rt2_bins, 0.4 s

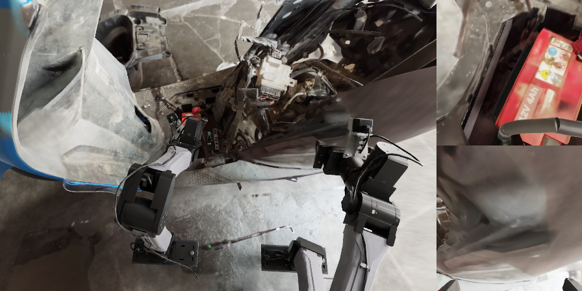R 274 -257 312, 83 -1 -56, -3 -100 -1, 92. L 396 189 41, 57 25 -78, 52 -85 10, 8. Camera -15 42 930, 40 2 -92, 5 -100 1

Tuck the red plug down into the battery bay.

0 128 128 128 128 128 128 0 128 128 121 127 126 128 255
